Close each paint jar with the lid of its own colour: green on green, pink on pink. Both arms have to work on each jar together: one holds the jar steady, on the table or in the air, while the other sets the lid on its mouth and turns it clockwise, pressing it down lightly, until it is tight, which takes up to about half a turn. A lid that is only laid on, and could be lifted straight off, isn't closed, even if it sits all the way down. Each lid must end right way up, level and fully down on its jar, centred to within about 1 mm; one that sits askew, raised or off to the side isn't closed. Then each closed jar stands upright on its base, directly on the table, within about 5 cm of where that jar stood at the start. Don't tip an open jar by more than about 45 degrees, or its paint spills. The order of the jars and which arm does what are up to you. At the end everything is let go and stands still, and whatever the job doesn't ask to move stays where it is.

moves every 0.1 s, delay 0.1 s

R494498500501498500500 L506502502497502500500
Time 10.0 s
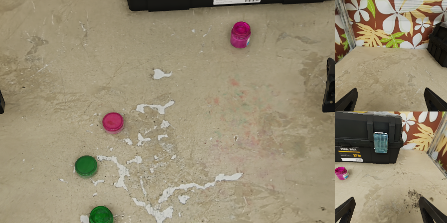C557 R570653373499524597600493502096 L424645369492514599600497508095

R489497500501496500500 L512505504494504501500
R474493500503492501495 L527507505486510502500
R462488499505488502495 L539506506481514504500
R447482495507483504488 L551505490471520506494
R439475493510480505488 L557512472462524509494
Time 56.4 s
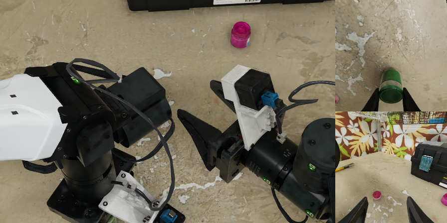C557 R507640346429505571571499571059 L476667319502600499452500412034

R500499496 L496510503501500504490
R500499498 L495510502501500504490
L495510501501500504490
L495509502501500504490
L495508501501500503490
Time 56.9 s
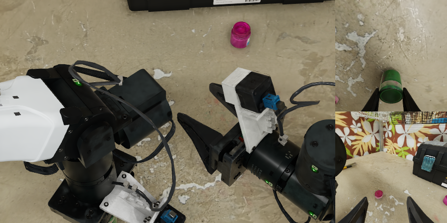C557 R507640345428505569569499572059 L476669319501600499452500412034

L496505500
L498502500
hold
hold
hold
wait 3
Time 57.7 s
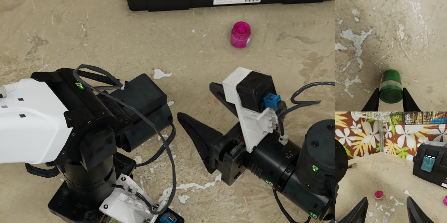C557 R507639345428504569569500572059 L476670319500600500452500412034

hold
hold
L499501500500500501519
L499501500500500501519
L499501500500500501515
L502498500
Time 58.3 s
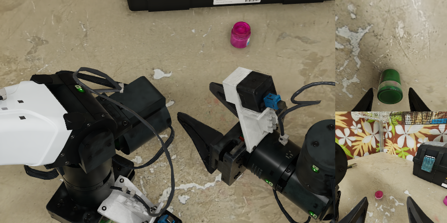C557 R507639345428504569569500572059 L475670319498600500452500412051

L503498500
L503498500
R499502505498501499500 L503491501
R498503510497501497500 L503484501
R497507525494502491500 L511473509506498495500
R495509537492503486500 L517465515513497492500
R502509550488502477500 L530462525524493483500
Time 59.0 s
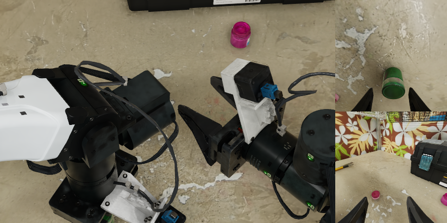C557 R507639352431509572572499569059 L477667321500600504453503412051

R509513556483501469500 L542462534532489476500
R526513554476499464496 L550460539536483468500
R538515545470496461500 L554459542537479463500
R538535539464493462495 L560453544535474455500
R532554536461490464500 L567445547534471447500
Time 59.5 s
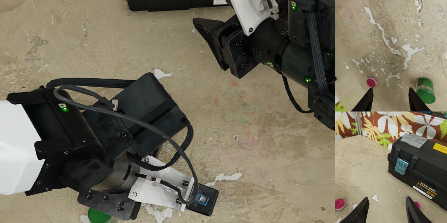C557 R517629382445539574575485564055 L492657330525587542474548416051

R525576532460488468500 L575452552527467438506
R524583523461487473500 L580459556521464432506
R522570511467487480500 L574473553513464426506
R519553507473488485500 L564475547509466420500
R514538498479489491500 L546468535507471419500
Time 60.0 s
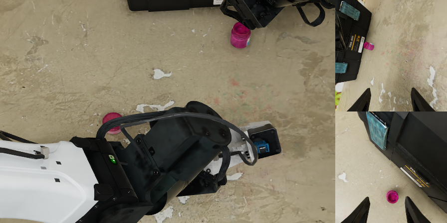C557 R527653401459578547566490574054 L518658347545551573540562432059

R510529495482491494500 L532462528506474420500
R506523491485493496500 L517461519505480429500
R504519492487495498500 L506461512505485440500
R502515491489496499500 L499461508506489453500
R501513491491497499500 L496466505506492463500
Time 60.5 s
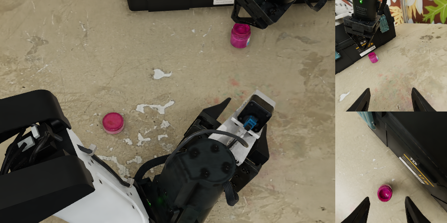C557 R530660403462585535563496578054 L527656354548515586584521450059

R500510491492497499500 L495474503505494473500
R498508492494497500500 L494479502505496480500
R498507493495497500500 L495482502504497486500
R498507493495497500500 L495485501503498490500
R498507492495497500500 L496487501503498493500
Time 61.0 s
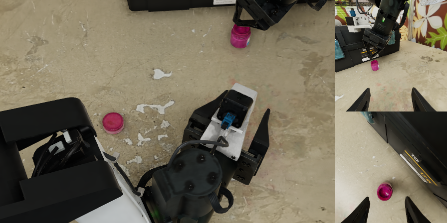C557 R531660403462586534563497578054 L526652354546503589588506454059

R498507492495497500500 L496490501502498494500
R498506493496497500500 L497492500502499495500
R499503496497498500500 L498496500501499497500
R499501498
hold
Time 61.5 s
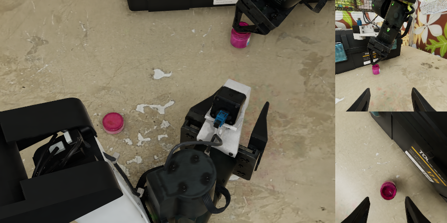C557 R530662401462588529561500580054 L525649354545498589589501455059

hold
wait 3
R499504501
R499508502
R498514504
R497520505
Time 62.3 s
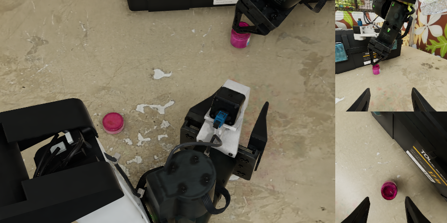C557 R530663401462588528560501580054 L525649354545498590590501455059

R497521505
R498520504
R499517502
R499515501
R499512500
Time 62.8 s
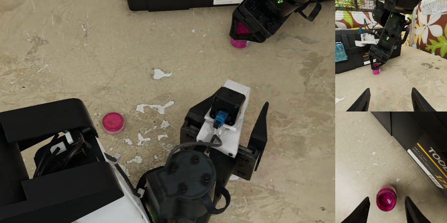C557 R530669402462588528560501580054 L525650354545498590590502455059

R499510500
R499508500
R499507499
R499507498
R499507498
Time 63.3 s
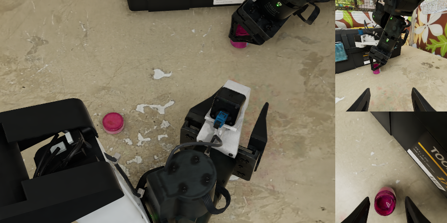C557 R530670403461588529560500580054 L525650354545498590590502455059

R499506498
R500505499
R500503500
hold
hold
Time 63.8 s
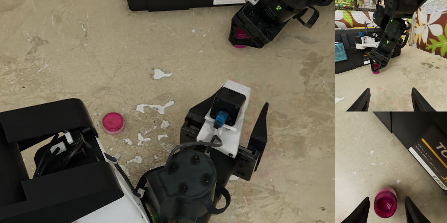C557 R530672403461588529560500580054 L525650354545498590590502455059

hold
hold
R501500500500500500461
R501500499500500500461
R501500500500500500479
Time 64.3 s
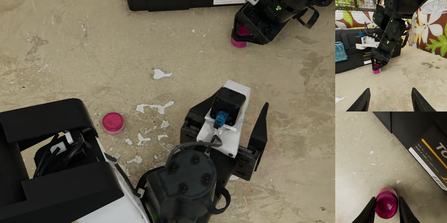C557 R530672403461588529560500580032 L525650354545498590590502455059

R500500499499500500484
R500500499500500500484
R500500499500500500484
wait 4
R500494499
R500488500
R505475495498501500490
R509462490497501501490
R521453472494503503490
R532445460493505505490
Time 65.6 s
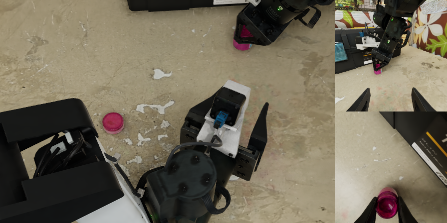C557 R532670399462590524561504579032 L525650354545498590590502455059

R533445444493505508490
R527454433491504509490
R508468425491499509490 L505502496
R493476424492495508490 L509505492
R483481433495492507490 L521511483
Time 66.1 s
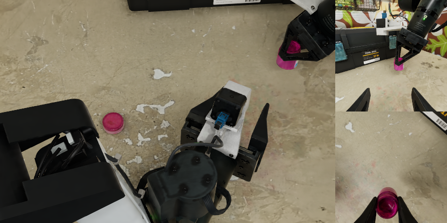C557 R545658374458589516566518573032 L527651353545499589589502455059

R479483443498490507490 L528515478
R480485458501491506490 L528512491
R484488467501492505490 L522507507
R488488478502494504490 L511501519501497499500
R489488484502494503490 L504500523500496500500
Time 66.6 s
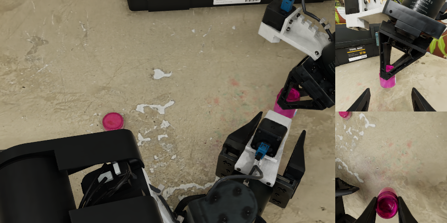C557 R540657356454588509560524576032 L539655349547497588588501453059

R491487489503495503490 L500502518500497501500
R491487491503495503490 L500503514
R493487494503496503490 L500503509
R493487496503496503490 L499502507
R494488497503497503490 L499502506
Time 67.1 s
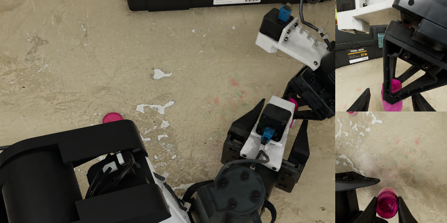C557 R540657353453588508559525577032 L540655352545497589589501455059

R494488498503497503490 L499501506
R494488498503497503490 L499501506
R494487499504497503490 L498501506
R495488499503497502490 L498501505
R496492499502498501490 L499501502
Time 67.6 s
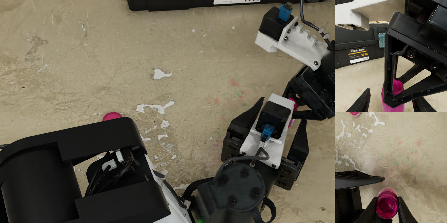C557 R539655352451587509557524578032 L539655354544497590590501456059

R498496500
R499497501
R500497502
R500498503
R500499502
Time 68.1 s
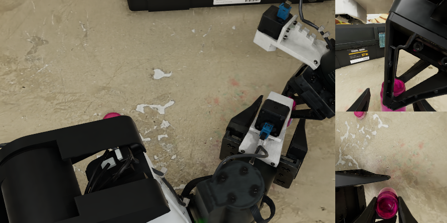C557 R538654352451587508556524579032 L539655354545497589590501455059

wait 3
L501501499
L501502499
L501503499
L502502499
L502499499
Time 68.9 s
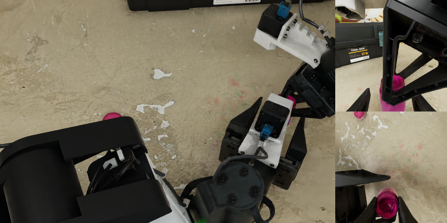C557 R538654352451587509556524579032 L539657354545498589589502455059

L501497499
L501496499
L501496499
L501496499
L500497500
L500497500
L500497500
L500497500
L500498501
L500498501
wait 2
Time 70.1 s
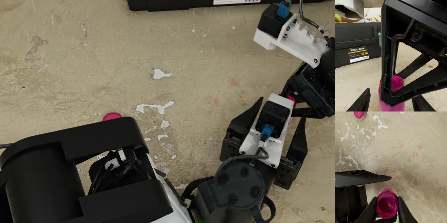C557 R538654352451587509556524579032 L539656354545498589590501455059

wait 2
L500500500500500501494
L500500500500500501494
L500500500500500501488
L500500500500500501488
L500500500500500501488
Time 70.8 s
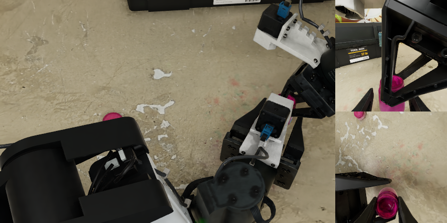C557 R538654353451587509556524579032 L539656354545498589590501455044

L500500500500500501488
L500500500500500500488
L500500500500500500488
L499500500500500500488
L499500500500500500494
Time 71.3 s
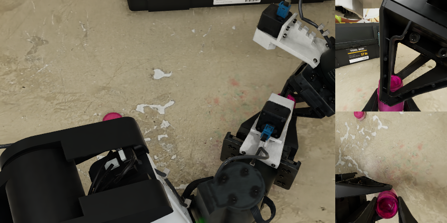C557 R538654353451587509556524579032 L540656354545498589589501455033

L499500500500500500494
L500500499500500500494
L500500499500500500504
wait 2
R501500500500500500515
R501500500500500500515
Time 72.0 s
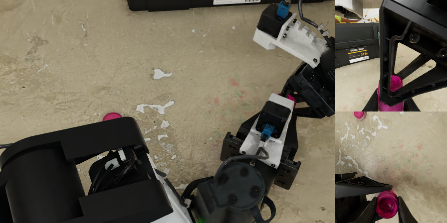C557 R538654353451587509556524579034 L540656354545498589589501455033

R501500500500500500513
hold
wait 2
R500496500
R501491501
R502485502
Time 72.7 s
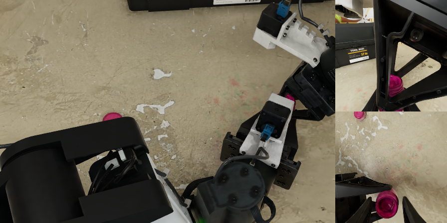C557 R538653353451586510556523579046 L539656354545498589589501455033

R503482501
R503482500
R504484499497500500500
R498480503497496498500
R492475508497492496500
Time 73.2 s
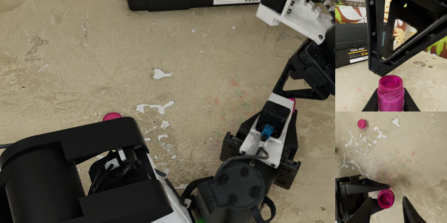C557 R538644357450586511556522580046 L539656354545498589589501455033

R471489516498482492500
R453507517499473488500
R438529511499467485500
R437538507500467483500
R439539502503468483505
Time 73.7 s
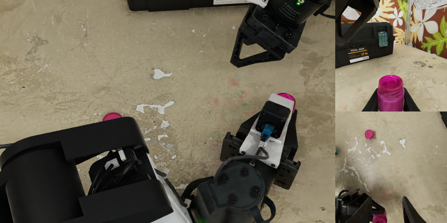C557 R517644367459591500530514594046 L539656354545498589589501455033

R440537500505469485505
R442539494506470486500
R443541490506471486500
R452539486505475487500
R460536484504478488500
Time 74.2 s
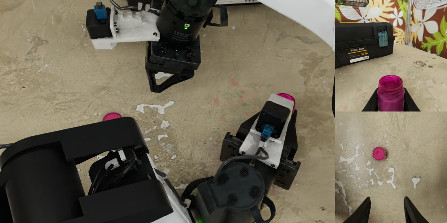C557 R489658366473596496492502600051 L539656354545498589589501455033

R474529485502483490500
R483523488502487491500
R491518490501492493500
R495516490500494494500
R497513491499495495500
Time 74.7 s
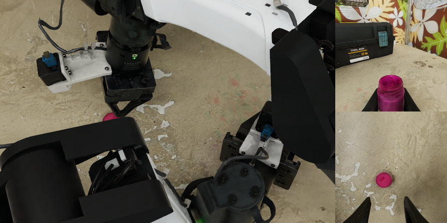C557 R480666362481598497477499597051 L539656354545498589589501455033

R497512493499496495500
R500511493498497495500
R502510492498498496500
R504510492498498496500
R504509492498498496500
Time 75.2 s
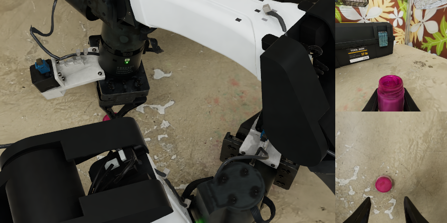C557 R478666362482598498475498597051 L539656354545498589589501455033

R503509492498498496500
R503509492498498496500
R503509492497498497500
R504509494497499497500
R504507496498500498500
R503504498
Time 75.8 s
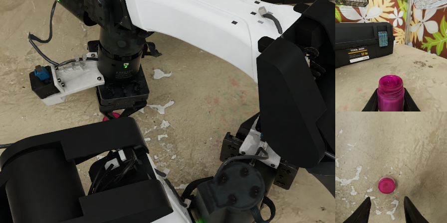C557 R479668360484599496474500596051 L539656354545498589589501455033

hold
R499498501
R499498501
R499498501
R499498502
R499498501
R499498501
R499498501
R499498501
R499498501
R498501501
R497505502
R495510501
R494516501
R495519500
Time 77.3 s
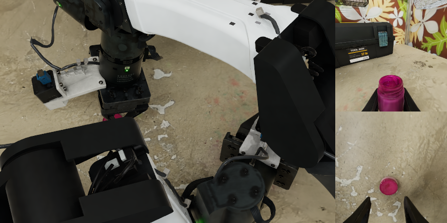C557 R479669360484599496474500596051 L539656354545498589589501455033

R495521499
R497519498
R497516499
R498513499
R498512499
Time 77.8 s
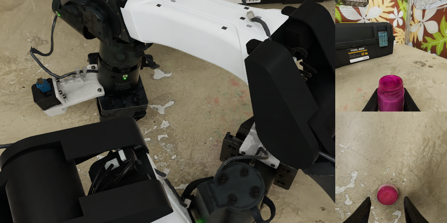C557 R478674360484599496473500596051 L539656354545498589589501455033

R499511499
R499509499
R499508498
R500508498
R500508498
R500507498
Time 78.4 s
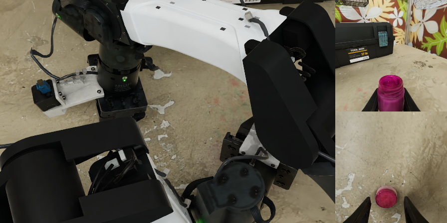C557 R478676360485599495473500596051 L539656354545498589589501455033

R500505498
R500502499
hold
hold
hold
R500499501500500500464
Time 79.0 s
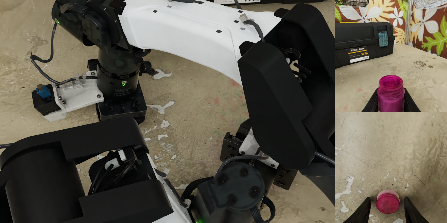C557 R478677360485599495474501596051 L539656354545498589589501455033

R500499501500500500464
R500499501500500500480
R499499501500500500482
R499499501500500500482
R499498502501500501482
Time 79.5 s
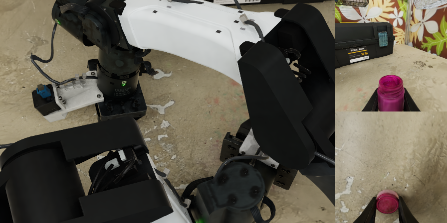C557 R478677360485599495474501596033 L539656354545498589589501455033

R499499501
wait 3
R500492500500499500490
R500486500
R507471503500496500490
R516460505500494500490
R539454508497492500490
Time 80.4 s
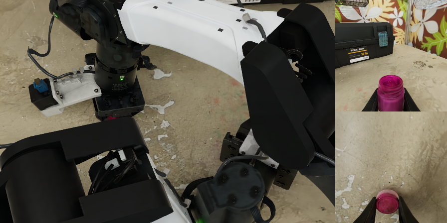C557 R477672360484599496472500596034 L539656354545498589589501455033

R560450511496492501490
R575444511495492503490
R580443506495491505490
R577448495495489506490
R575454486494487507490
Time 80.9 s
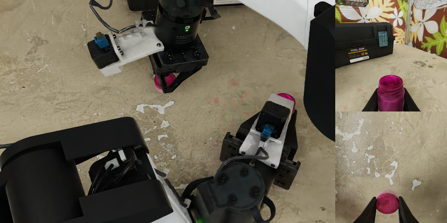C557 R508656368484598490467504594034 L539656354545498589589501455033

R573457477493487508490
R570457472494486510490
R562462467494488511490
R555467464495489511490
R536482465493490509490
